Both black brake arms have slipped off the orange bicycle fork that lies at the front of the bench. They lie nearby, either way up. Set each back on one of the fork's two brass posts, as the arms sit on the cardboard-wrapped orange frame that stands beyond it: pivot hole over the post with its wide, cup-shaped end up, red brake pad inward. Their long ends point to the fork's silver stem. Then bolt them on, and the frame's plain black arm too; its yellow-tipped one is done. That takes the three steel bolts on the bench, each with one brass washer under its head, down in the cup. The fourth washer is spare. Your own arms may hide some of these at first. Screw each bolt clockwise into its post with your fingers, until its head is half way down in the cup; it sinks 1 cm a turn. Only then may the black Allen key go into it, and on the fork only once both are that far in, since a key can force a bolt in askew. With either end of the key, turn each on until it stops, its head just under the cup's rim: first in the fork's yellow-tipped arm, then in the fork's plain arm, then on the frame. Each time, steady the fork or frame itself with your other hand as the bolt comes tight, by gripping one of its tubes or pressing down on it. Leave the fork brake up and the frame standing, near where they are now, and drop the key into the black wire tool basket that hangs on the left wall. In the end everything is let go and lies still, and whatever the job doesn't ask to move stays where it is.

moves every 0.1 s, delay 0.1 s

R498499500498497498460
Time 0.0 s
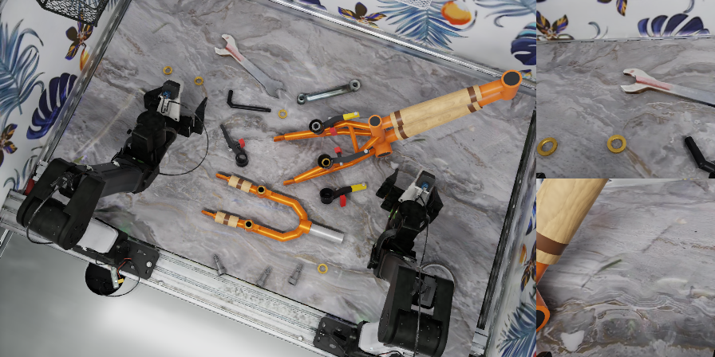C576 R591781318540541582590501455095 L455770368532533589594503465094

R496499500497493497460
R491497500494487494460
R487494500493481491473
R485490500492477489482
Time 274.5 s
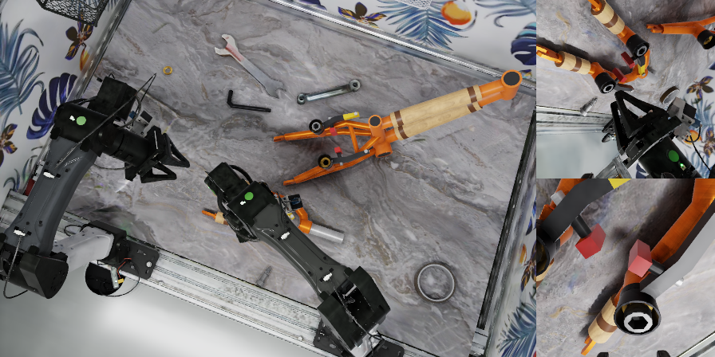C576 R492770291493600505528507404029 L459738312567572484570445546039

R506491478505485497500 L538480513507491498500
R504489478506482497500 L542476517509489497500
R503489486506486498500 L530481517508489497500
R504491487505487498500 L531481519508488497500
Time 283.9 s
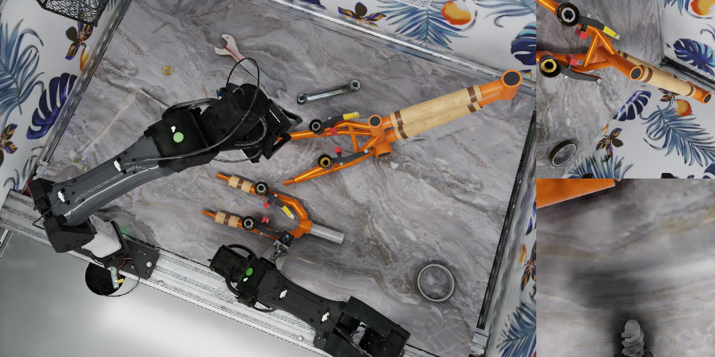C576 R502792262507599512584501446012 L515715326569565530545428553039

R500459505500502503490
R502452515501507509490
R507453521501510512490
R514460525500514514490
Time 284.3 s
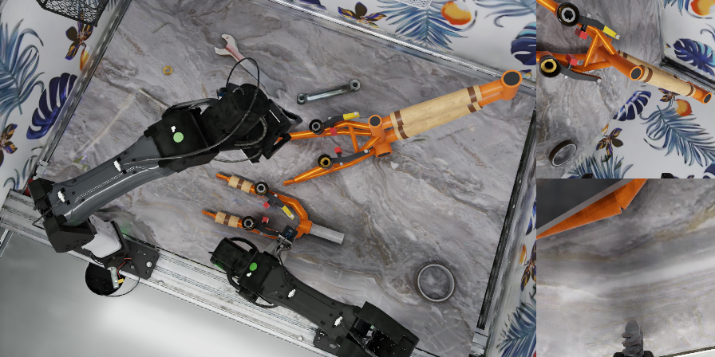C576 R503783265504599512581504442012 L515715326569565530545428553039

R513464526499514515490
R505472519499510513490
R502470521501509515490
R502468523502510517490
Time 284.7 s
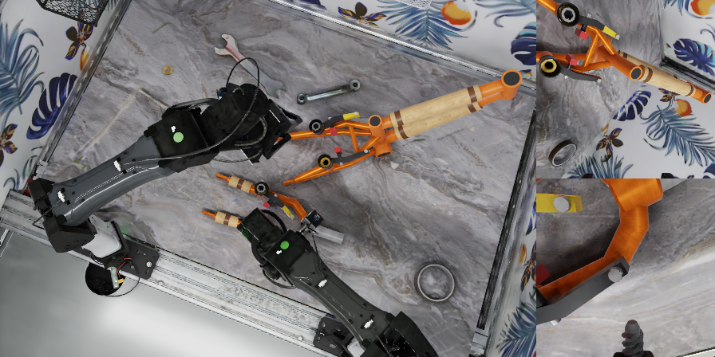C576 R509776274497599512570511429012 L515715326569565530545428553039

R501470521502509516490
R502466525504510517490
R501465527504510518490
R499468524504508517490
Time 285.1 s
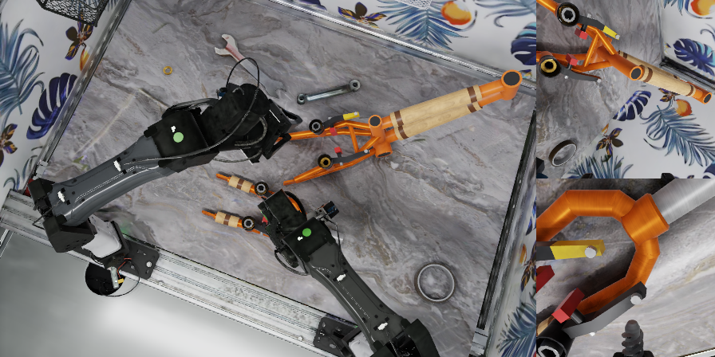C576 R513770282487598514557519420012 L515715326569565530545428553039

R501465527506509518490
R501463528507510518490
R499464527507508517490
R500461532509509518490
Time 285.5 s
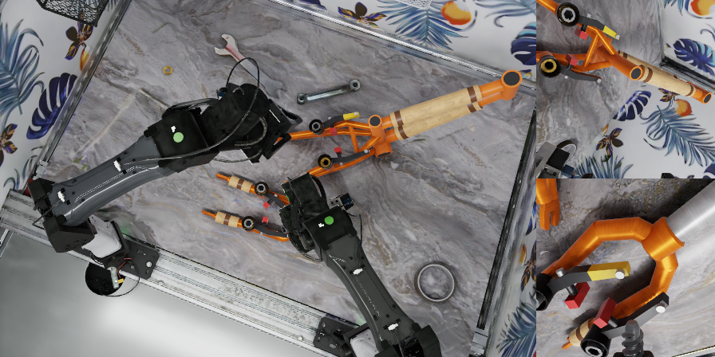C576 R518764290478596517543526413012 L515715326569565530545428553039

R500460534510510519490
R499462532510510518490
R500460535511510518490
R500458537512510518490
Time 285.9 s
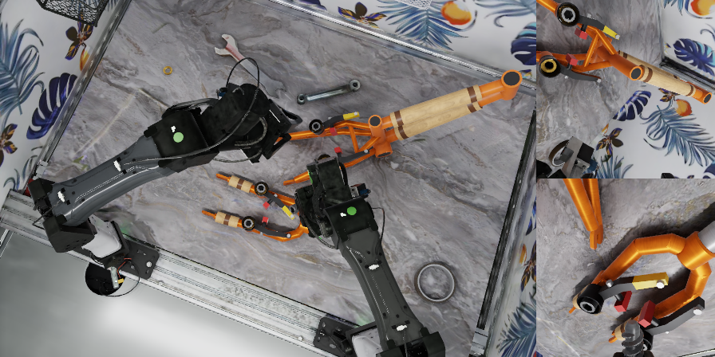C576 R522758298470592525528534410012 L515715326569565530545428553039

R500460536512510518490
R501460538512510517490
R501460539512510518490
R502460540513509517490
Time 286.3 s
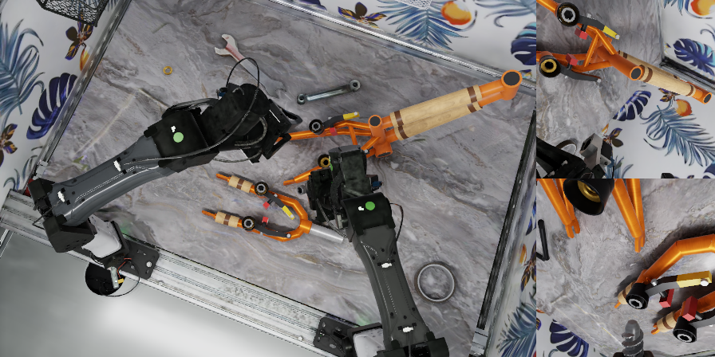C576 R525751306464586535514542410012 L515715326569565530545428553039

R503458541514509517490
R503457542515509516490
R503456542515509516490
R503456542516509515490 L504504502
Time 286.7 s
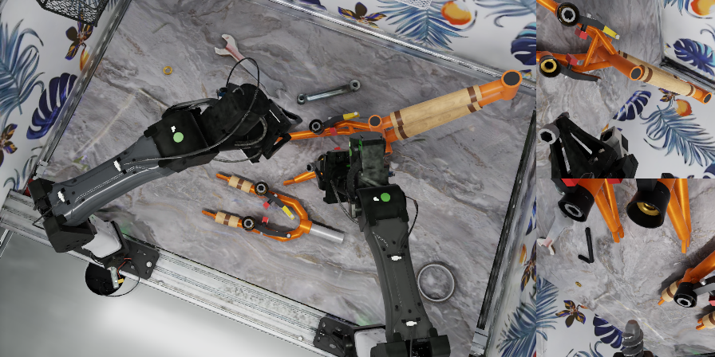C576 R529745316459579546497549413012 L515715326569565530545428553039

R502457538516507514490 L507507504
R501459535515506512490 L509509505
R500461531514504511490 L510510505
R499464527513503510490 L511511506
